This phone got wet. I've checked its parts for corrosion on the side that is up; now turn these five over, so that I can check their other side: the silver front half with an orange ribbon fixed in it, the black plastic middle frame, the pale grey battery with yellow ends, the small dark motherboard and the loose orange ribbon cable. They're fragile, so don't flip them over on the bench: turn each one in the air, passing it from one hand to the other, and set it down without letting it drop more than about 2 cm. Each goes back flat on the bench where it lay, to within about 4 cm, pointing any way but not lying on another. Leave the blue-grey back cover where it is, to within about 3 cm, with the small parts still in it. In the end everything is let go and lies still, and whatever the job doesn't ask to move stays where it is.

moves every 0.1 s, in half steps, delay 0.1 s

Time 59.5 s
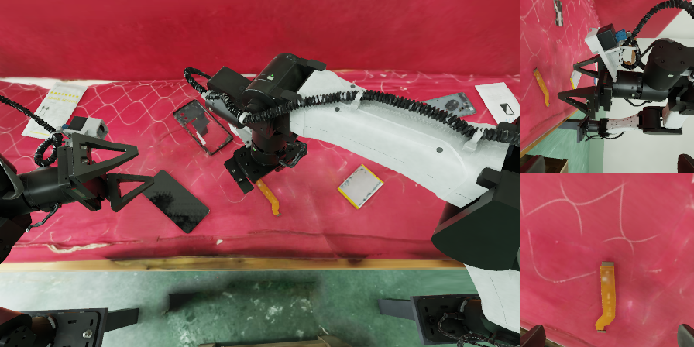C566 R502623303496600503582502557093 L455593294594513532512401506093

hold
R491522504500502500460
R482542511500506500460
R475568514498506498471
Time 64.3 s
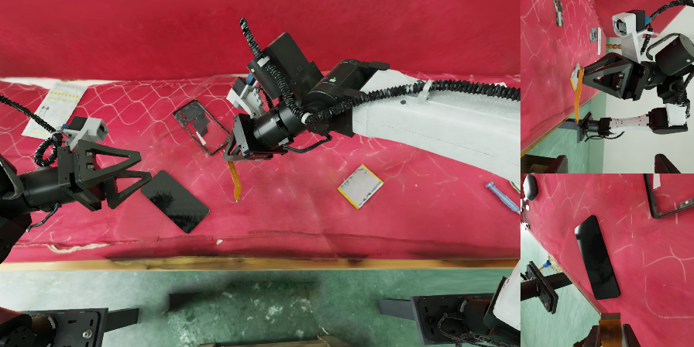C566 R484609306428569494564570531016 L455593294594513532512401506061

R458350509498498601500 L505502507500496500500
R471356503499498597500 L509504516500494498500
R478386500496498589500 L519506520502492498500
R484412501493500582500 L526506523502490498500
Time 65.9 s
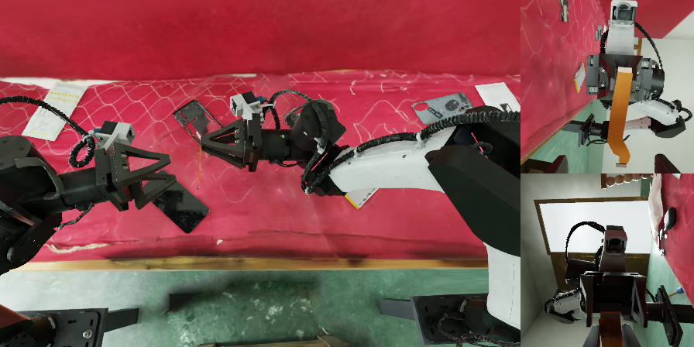C566 R474599307401489497489599497016 L464599295594516531514401509061

R511498496505502505500 L503488505
R511498498505502505500 L503488505
R511496498507502505500 L503488505
R511496498507502505500 L501488504
R511498498505502505500 L501490506
R511496498505502505500 L499492504
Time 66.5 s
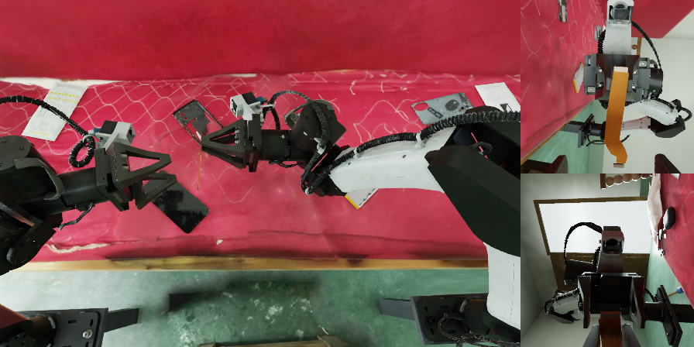C566 R474599307401490497490599497016 L464598295594515531513401508061

R511496498507502505500 L499496504
R511496496507502505500 L500496502
R511496498507502505500 L500496502
R511496498505502505500 L500496502
R511496498507502505500 L500496502
R511496496507502505500 L500498502
R511496498507502505500
R511496498507502505500
R511496498507502505500
R511496496507502505500
R501496482506498503500 L516502501502494502500
R491492470504494503500 L531508497505490507500
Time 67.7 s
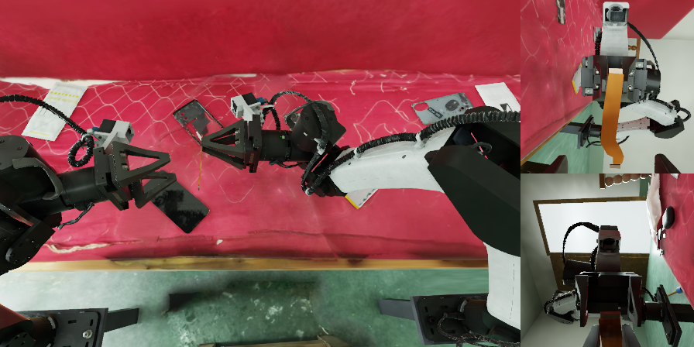C566 R475599307401490497490599496016 L464598295593515532513401508061

R486488463503492505500 L536508490505492507500
R487488461503492505500 L532506492505492507500
R491488470503494505500 L521504496505492505500
R496488477505496505500 L517504495503496505500
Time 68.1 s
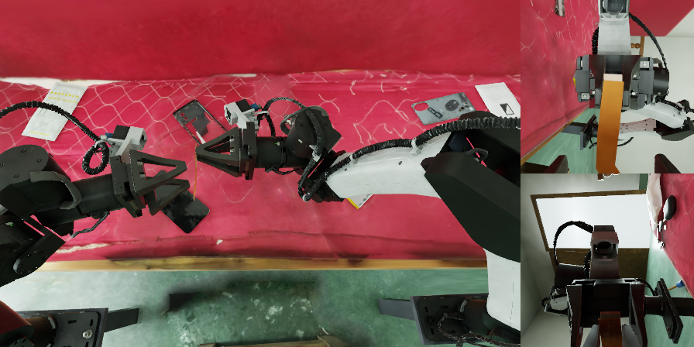C566 R472600302401490493491599496016 L471598292593517532516401506061

R499488484505496505500 L511504498
R500488486505498505500 L507504497
R502488490505498505500 L505502497502500502500
R503488494505500505500 L503502496500502500500
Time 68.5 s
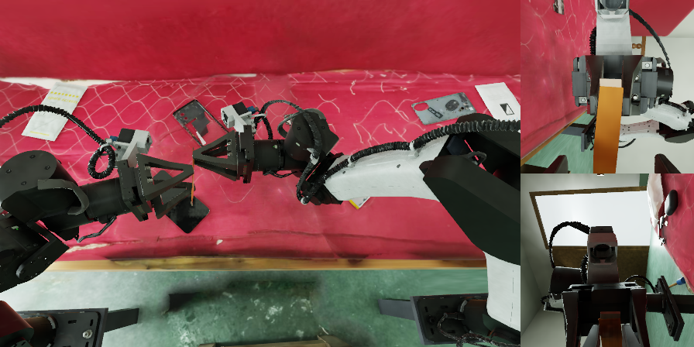C566 R471600301401490492491599495016 L473599291593518533517402506061

R503488494505500505500
R503488494505500505500
R503488494505500505500
R503488494505500505500
R503488494503500505500
R505488497
R505488497505500505500
R504486499505500505500
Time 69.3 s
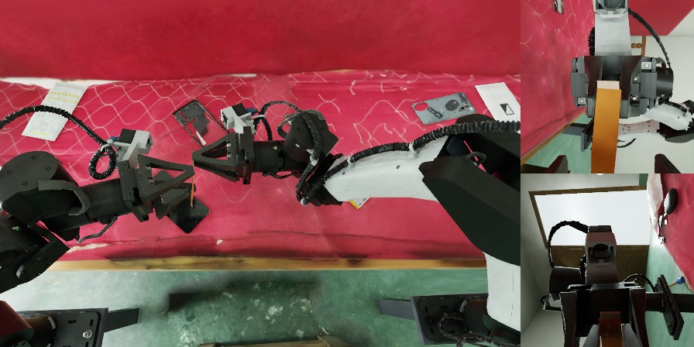C566 R471600300401490492491599495016 L473599290593518533517402505061

R504486499505500505500
R504486499505500505500
R504486499505500505500
R504486499505500505500
R504488499
R502490498
R502492498
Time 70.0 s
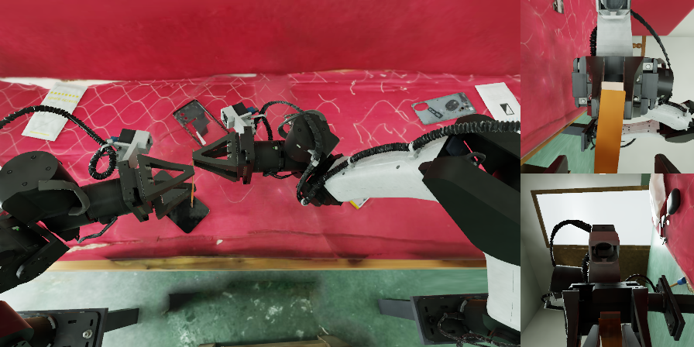C566 R471599300401489492490599496016 L473599290593518533517402505061

R502492500
R502494500
R500494500
R500494500
R500494500
R500494500
R500496500
R502494500
R500494500
R500494500
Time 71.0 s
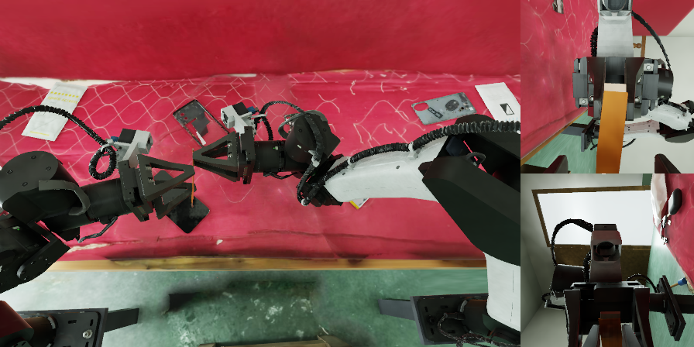C566 R472599300401489491489599497016 L473599290593518533517402505061

R500494500
R500494500 L498502498500500502495
R500494500 L500502500498500502495
R500496500 L498504500498500502490
R502496500 L498504500498500502490
R502496500 L500504498498500502490
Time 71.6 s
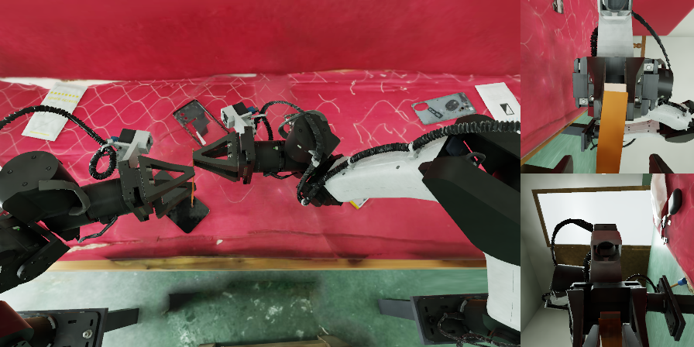C566 R472599300401489491489599497016 L473599290593518533517402505051

R500496500 L500504498498500502490
R500496500 L500502500500500500490
R500496500 L498500502500500500490
R500496500 L500498500500500500490
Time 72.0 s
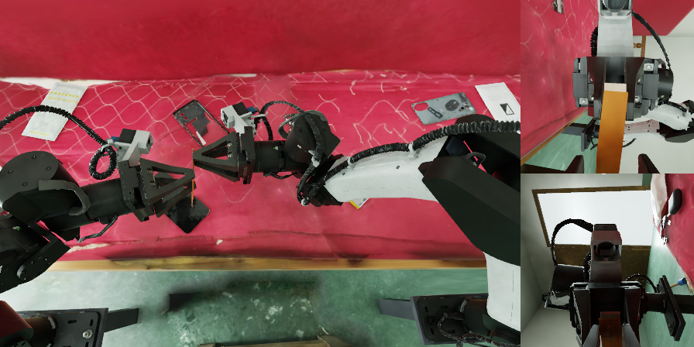C566 R472599300401489491489599497016 L473599290593518533517402505037

R500496500 L500498498500500500490
R500496500 L500498498500500500490
R500496500 L500498500500500500490
R500496500 L498498500500500500492
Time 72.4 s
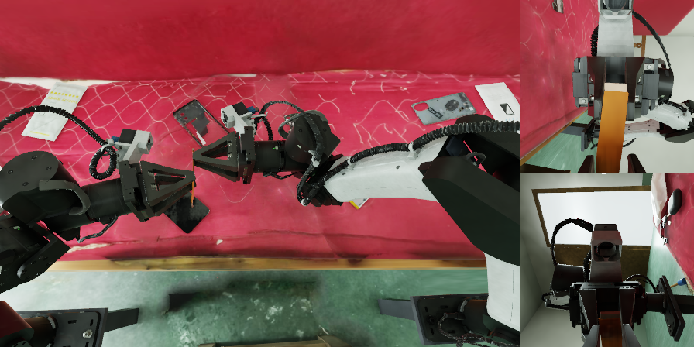C566 R472599300401489491489599497016 L473599290593518533517402505023

R500496500 L498500500500500500494
R502496500 L500500500500500500495
R500496500 L500500500500500500495
R500496500 L500500500500500500505
R500496500
R502496500
R500496500
R500496500
R500498500500500500537
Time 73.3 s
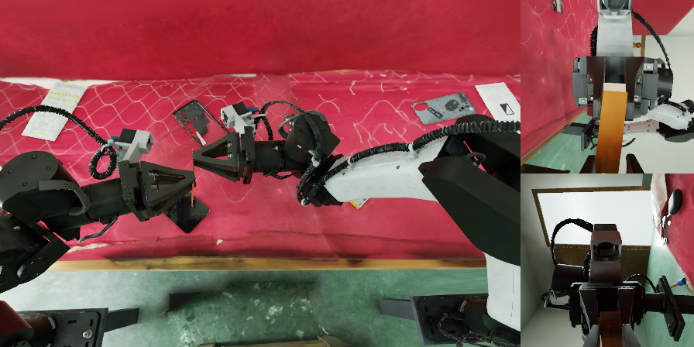C566 R472599300401489491489599497016 L473599290593518533517402505022

R500502500500500500537
R500500500500500500522
hold
R521498498504496499500 L491508504496494511500
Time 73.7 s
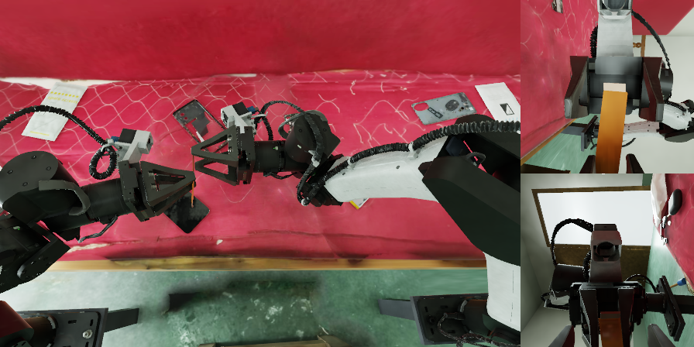C566 R472599300401489491489599497052 L473599290593518533517402505022

R540494495509492497500 L480518509490488525500
R572516505504492478500 L482534507484482546500
R596528521502494464500 L484542507483476562500
R605536535501498451500 L495566505477474583500
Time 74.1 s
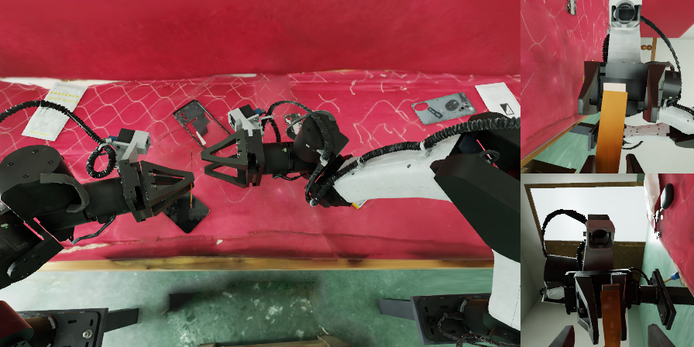C566 R478601299401494489494600498052 L473599291590527535526404509022

R602546534502500443500 L498594500470472598500
R581540533504500444500 L498594500469470606500
R568536530504498444500 L490590500468466610500
R563540536507502440500 L484576497472468609500
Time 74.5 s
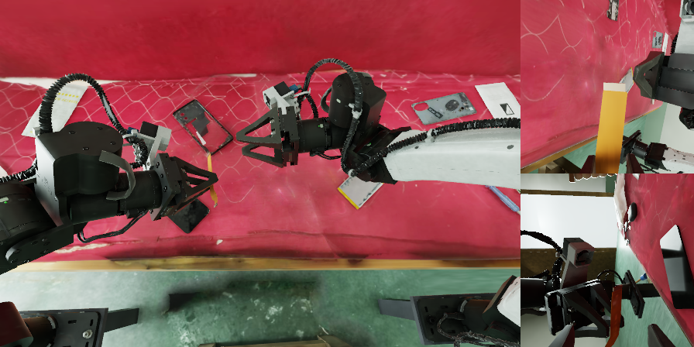C566 R492600308401516494515599505052 L482604291572560535558421519022

R565540544509506439500 L480562496477470608500
R573566546506508430500 L475558493477470606500
R579592547502508421500 L470556488477472606500
R585594550503508415500 L464552485478474602500
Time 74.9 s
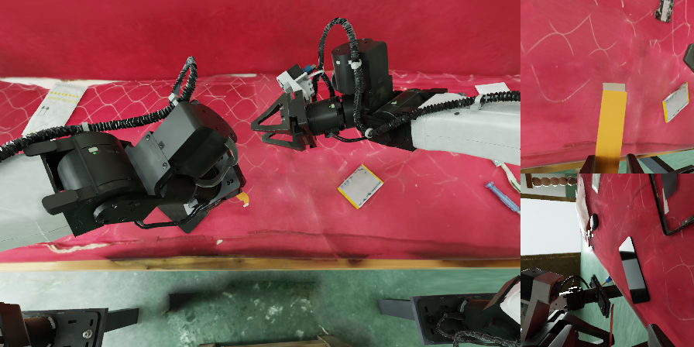C566 R500603316409541500541591512052 L492609293538587532583453530022

R590594553504508409500 L458548484480476600500
R598602556505510403500 L462552487482480590500
R604602557506510399500 L467554490485482583500
R604598557506510397500 L469580494486486569500
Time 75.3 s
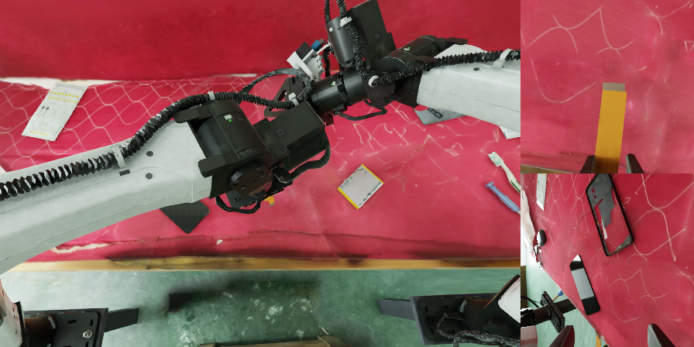C566 R508607327429569511570569519052 L502616295507596526591483538022

R603590559508510398500 L470602499488490557500
R598584556508512400500 L466596496491492541500
R594580553507512404500 L476576498495494528500
R578572542505510416500 L467556494496494524500
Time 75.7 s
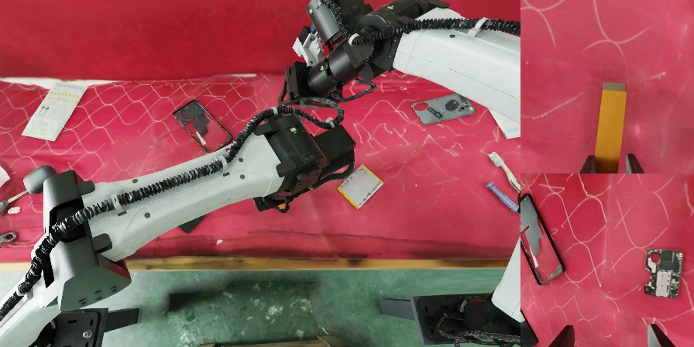C566 R518612341462589524592534520052 L506632296491598520592500540022

R561566531503508427500 L465552494498494522500
R550558517498506443500 L461550491498494522500
R539552511496504457500 L457554488496494524500
R524530504496504477500 L453546488495494526500
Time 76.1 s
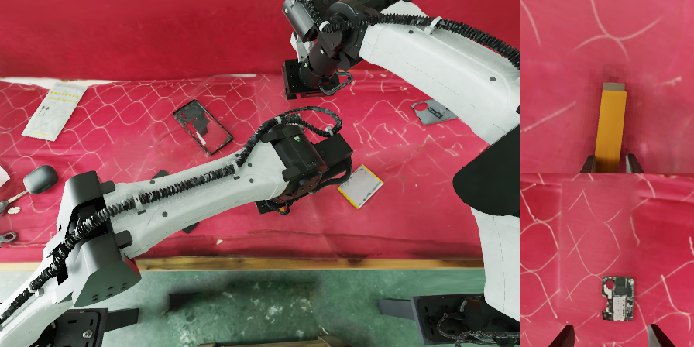C566 R522616349487594533598507519052 L507637296490598519592501540022

R508510501497504493500 L451536487495494526500
R505510495497504495500 L457518488496496522500
R505512495495504495500 L463500491499498518500
R507512495495504495500 L463500491499498518500
R507512495495504495500 L463500491497498518500
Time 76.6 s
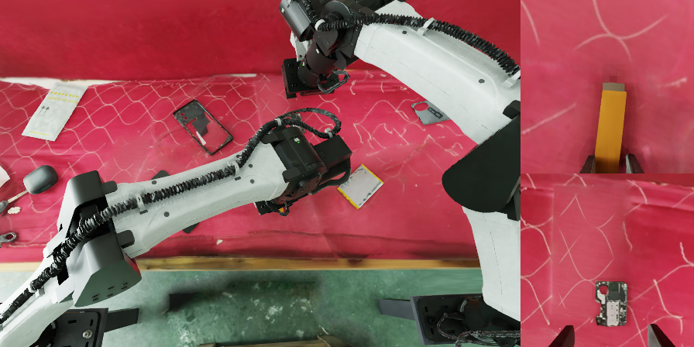C566 R523616350489593534598504518052 L507638296490598519591502540022

R507516493495504495500 L463502491497498518500
R507516493495504495500 L463502491497498518500
R507516493495504495500 L463502489499498518500
R507516493495504495500 L463502489499498518500
R507516493495504495500 L463502491499498518500
R507516493495504495500 L463502491497498518500
R507516493495504495500 L463502491497498518500
R507516493495504495500 L463502491499498518500
R507516493495504495500 L463502489499498518500
R507516493495504495500 L463502489499498518500
R507516493495504495500 L463502491499498518500
R507514493495502495500 L463502491499498518500
R505514497497502495500 L463502491499498518500
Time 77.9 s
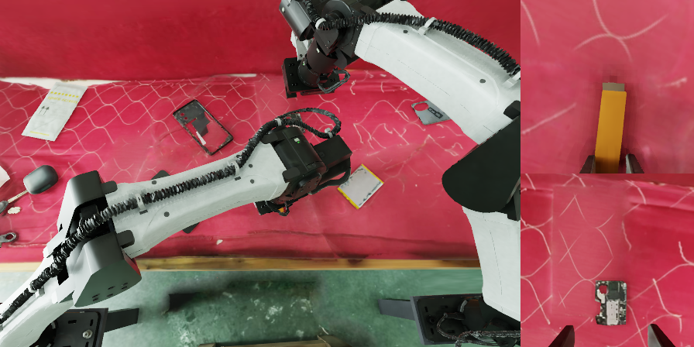C566 R523616350490594534598504518052 L507638296490598519592502540022

R502512498 L463502491499498518500
R500512500 L463502491497498518500
R500512500 L463502491497498518500
R500512500 L463502491497498518500
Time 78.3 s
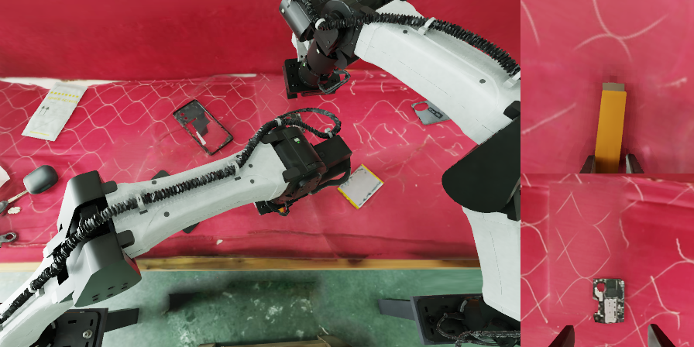C566 R523616350491594533599503517052 L507638296490598519592502540022

R500512500 L463502491497498518500
R500512500 L465502492497498518500
R500512500 L463502491497498518500
R500510500 L463502491497498518500
R500510500 L463502491497498518500
R500504500 L465502492497498518500
L463502491497498518500
L465502492497498518500
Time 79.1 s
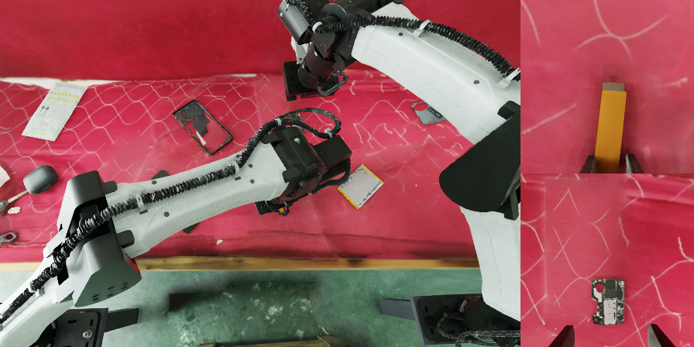C566 R523617350492594533599503517052 L506638296489598519591502540022

L469502492499498516500
L469502492499498516500
L470502495500498514500
L472502495500498514500
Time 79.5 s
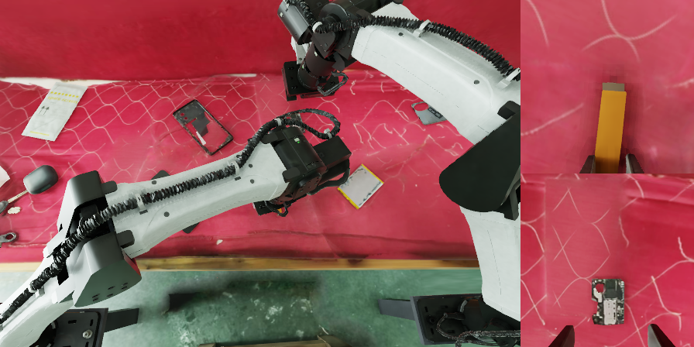C566 R523617350492594533599503517052 L506638296488597519591504540022

L472502495500498514500
L472502495500498514500
L474502495500498514500
L474502495500498512500
L479502494498498510500
L482502497499498508500
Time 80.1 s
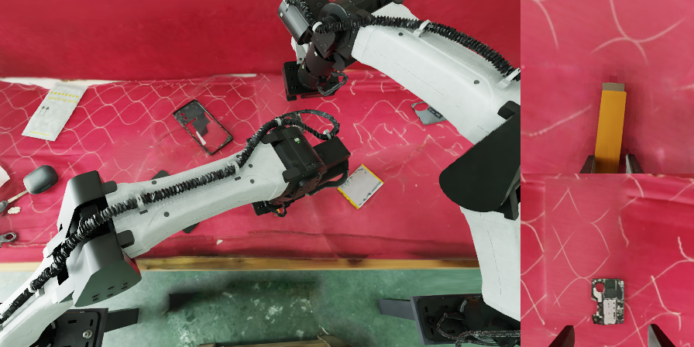C566 R524617350492594532599502517052 L504638296486597519591506540022

L482502497499498508500
L483502495499498508500
L483502495499498508500
R497526508500500500516 L489492494499500504531
R491550517500500500516 L495480495498500500531
R489560516500500500509 L495480495498500500519
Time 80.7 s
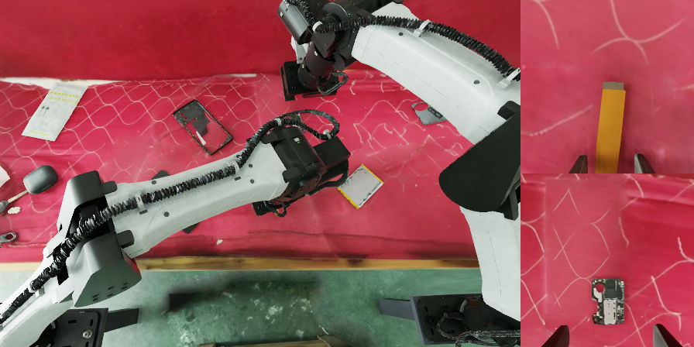C566 R523618350492594533599502517063 L504637296486597519591506540042

R490564512498500500500 L495480495
R495532505 L489458492
R500502500 L482436489499500496500
R500492500 L484404489504500491500
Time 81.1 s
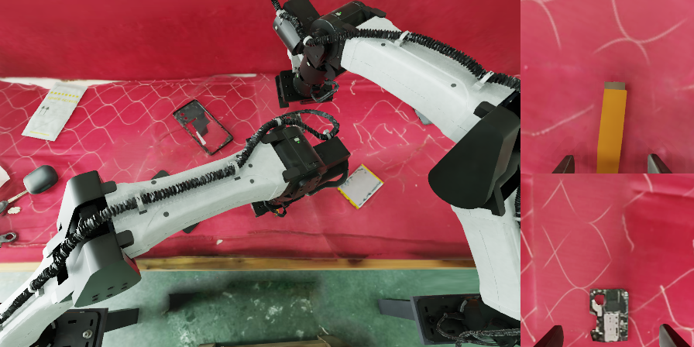C566 R523624351493595531599502517068 L504637296485597519591506540052

R500492500 L485374491509502483500
R500492500 L507342505516504458500
R500492500 L523330518521508437500
R500492500 L527348539527512419500
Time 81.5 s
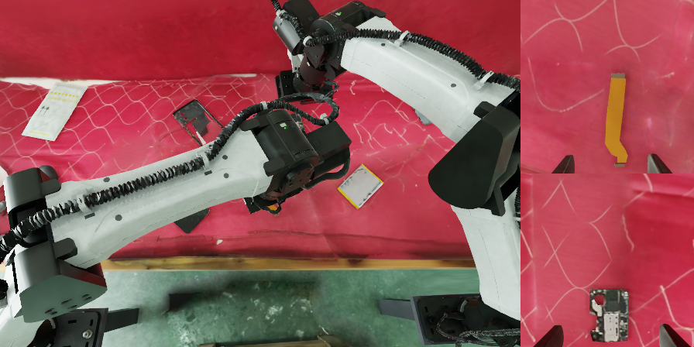C566 R523624351493595531599502517068 L502623295494597523592496540052

R500492500 L530370560531516408500
R500494500 L515394574531516404500
R500494500 L514402580534520402500
R500492500 L513396575538524401500
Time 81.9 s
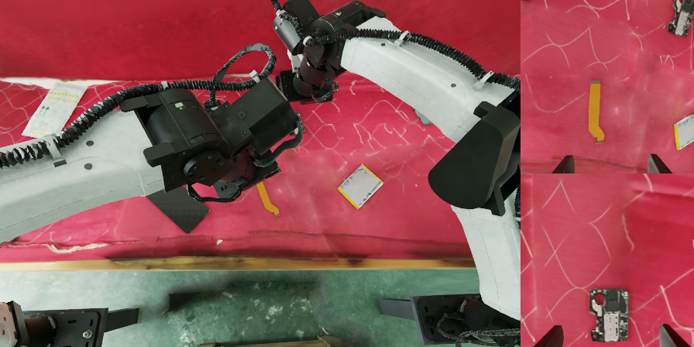C566 R523624351493595531599502517068 L497610300526591532585463537052

R500492500 L512382569543528398500
R500494500 L507372564547528399500
R500492500 L502366559549530399500
R500492500 L494364554551530399500
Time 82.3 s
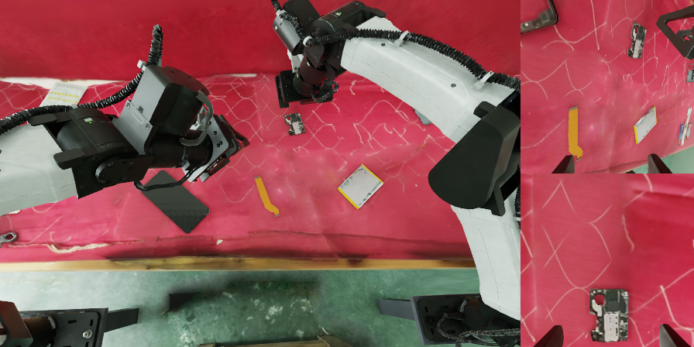C566 R523624351493595531599502517068 L489607310557572539566431530052

R500492500 L488366547550530401500
R500494500 L482388542547528409500
R500494500 L481404537541528416500
R500492500 L480412533540526422500
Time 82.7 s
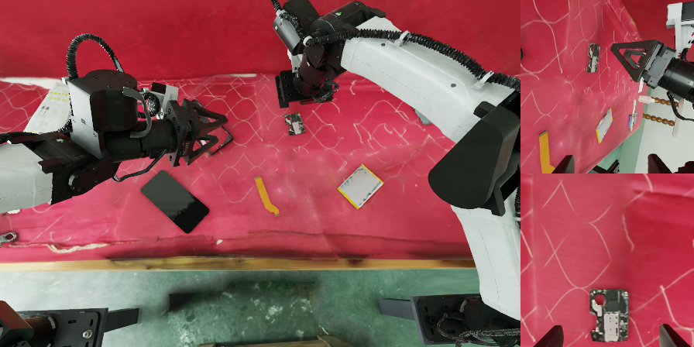C566 R523624351493595531599502517068 L481603319580541544536409520052

R500492500 L473428524537524429500
R500492500 L473434515533520439500
R500492500 L476432510534518445500
R500494500 L484424511535516453500
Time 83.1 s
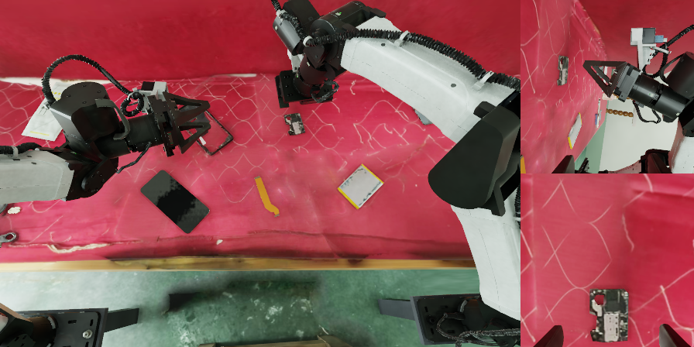C566 R523624351493595531599502517068 L475603327588515544510402514052

R500492500 L488426512533514461500
R498490502 L491450504520508477500
R497486504 L496470501510502492500
R497486504 L499470496511502496500
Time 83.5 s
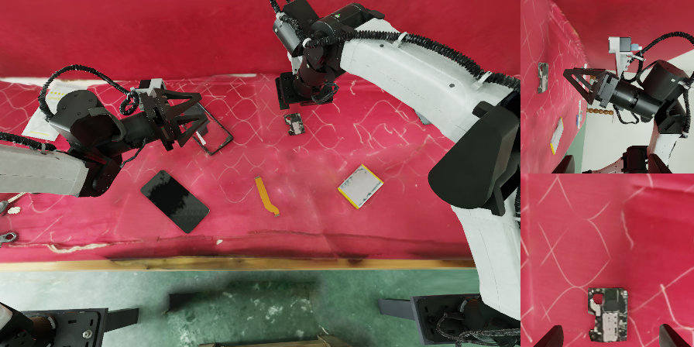C566 R523625350494595530599501517068 L473602330590502544497401511052

R497486504 L501470496511502496500
R497486504 L501470496513504496500
R497486504 L501468496513504496500
R497486504 L501468496513504496500
R497486504 L499468496513502496500
R497486504 L501468496513502496500
R497486504 L501470496513502496500
R497486504 L501468496513504496500
R497486504 L499468496513504496500
R498486502 L501468496513504496500
R498486502 L501468496513502496500
R497486504 L501468496513504496500
R498522500494500499500 L501468496513504496500
R498556498487498494500 L499468496513502496500
R488574508491498496500 L501468496513502496500
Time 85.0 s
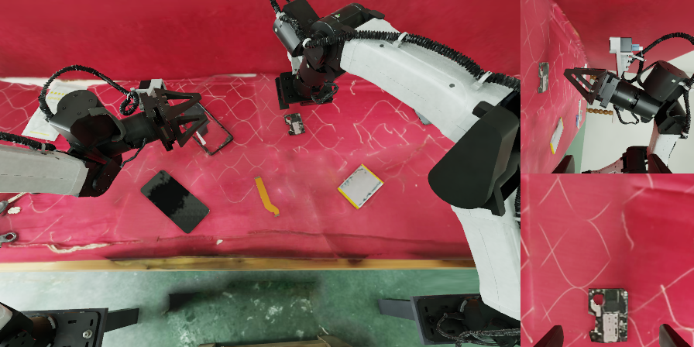C566 R523625351494595530599501517068 L473603330590503544497401512052

R481594513490498498500 L501468496513502496500
R490602500489498496500 L501468496513504496500
R492594497490498498500 L499468496513504496500
R495574495492498499500 L501468496513504496500
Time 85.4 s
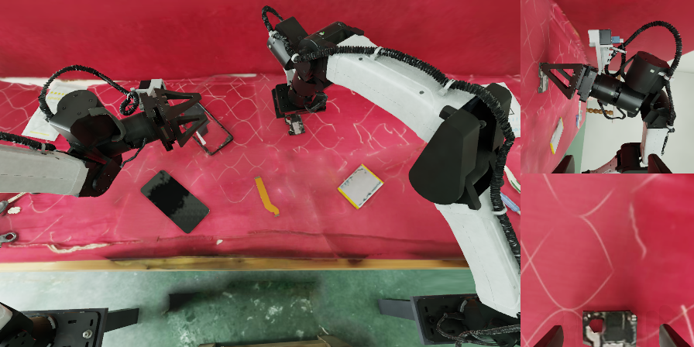C566 R522636351497596526599499517068 L473603330590503544497401512052

R497566493492498499500 L499468496513502496500
R500558490490498498500 L501468496513502496500
R502558486488498498500 L501468496513504496500
R504534487491498496500 L501468496513504496500
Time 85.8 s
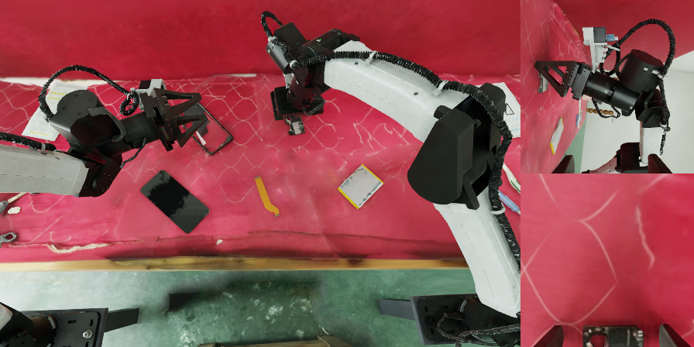C566 R521638352496596528599500517068 L473603330590503544497401512052

R504510491494498497500 L501468496513504496500
R506512491494498497500 L501468496513502496500
R506514491494498497500 L501468496513502496500
R506514491494498497500 L501468496513502496500
R506514491494498497500 L501468496513504496500
R506514491494498497500 L501468496513504496500
R506514491494498497500 L501470496513502496500
R504514491494498497500 L501470496513502496500
R504512491494498497500 L501470496513502496500
R504512491494498497500 L501468496513502496500
R504512491494498497500 L501470496513502496500
R503512492 L501470496511502496500
R503512492 L501470496511502496500
R503512492 L501470496511502496500
R503512492 L501470496511502496500
R503512492 L501470496511502496500
R503512492 L499472496511502496500
R503512492 L501476496509502496500
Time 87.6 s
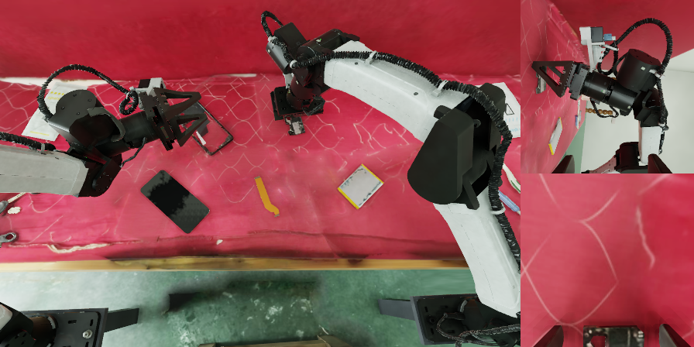C566 R521638352496596528599500517068 L473601330590501544496401510052

R503512492 L501486496507502497500
R503512492 L500494498
R503510492
R503512492
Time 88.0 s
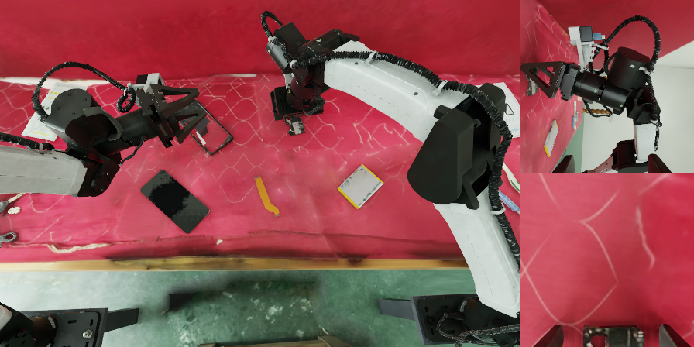C566 R521638352496596528599500517068 L473599330590498544495400507052

R503510492
R503512492
R503514492494500499467 L500500498500502500528
R503514492494500499467 L500500498500502500528
R503516494496500497482 L500502498500502500515
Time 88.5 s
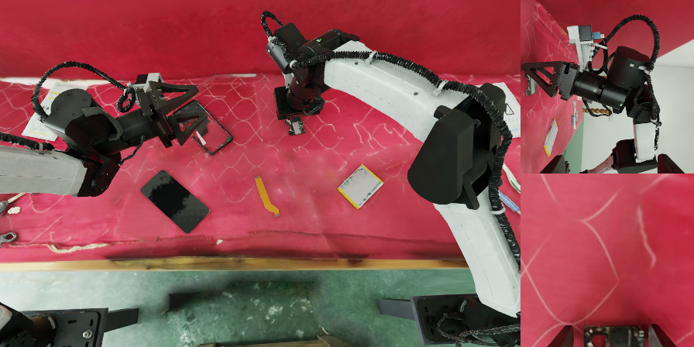C566 R521638352495596527599500517047 L473599330590498544495400506072

R503516494496500497493
R503518494496500497493
R503518494496500497493
R506484499500500498490
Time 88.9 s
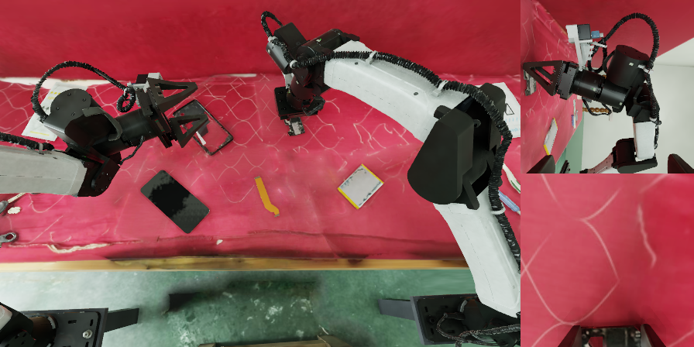C566 R521639352495596527599500517042 L473598330590498543495400506079

R509448504505500497490
R506400501509500504504
R501352504518500511500
R477318514528502537500
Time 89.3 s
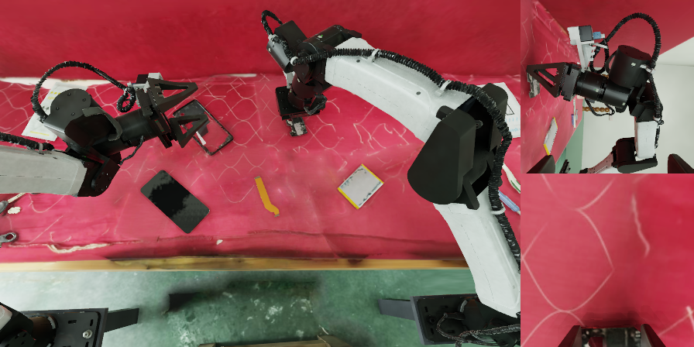C566 R522637350497597525599499517042 L473598330590498543495400506079

R453284524536504559490
R431286522535506588490
R415308523530508607504
R420350518521508611500
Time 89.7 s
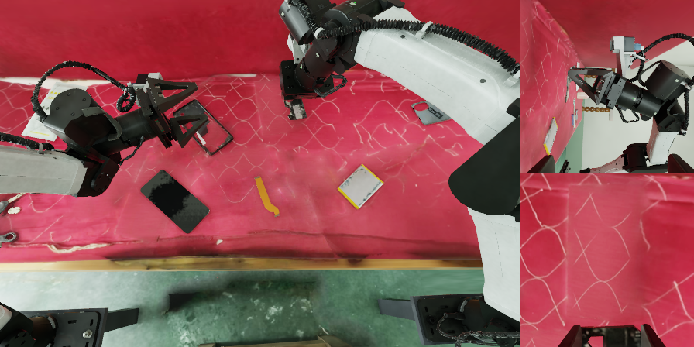C566 R518615349477591534597518516042 L473598330590498543495400506079

R421368520514508612500
R424372517515506610490
R425358513517504611490
R429344512521504609504 L506526511491494503500
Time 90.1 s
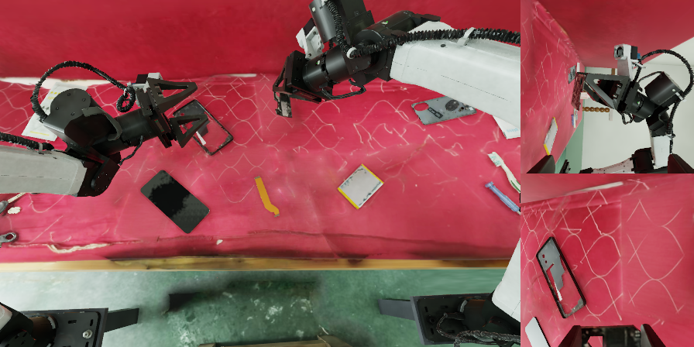C566 R512611347445576534582556507042 L473598330590498543495400506079

R433332512523504610500 L510550522485490505500
R440330508523504608500 L522554526482490507500
R445334502522504604490 L530554528481490507500
R449370499517504597490 L541544522483490505500
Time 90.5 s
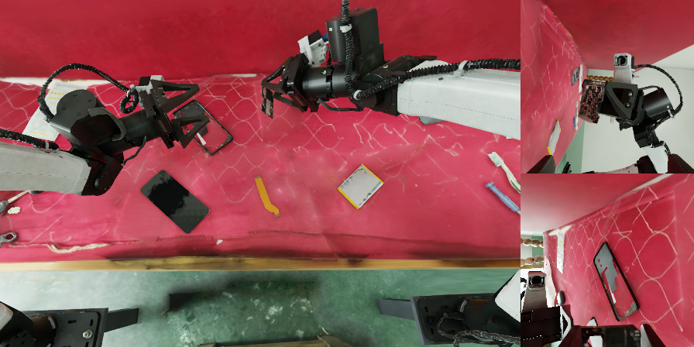C566 R505607345422550538554584500042 L474602332590500544496400508079

R453402500512504590504 L545540518485492505500
R461414501512508581500 L542542518485494505500
R465432502510510571500 L533540518487494506500
R472446497508508558500 L523536516487494506500
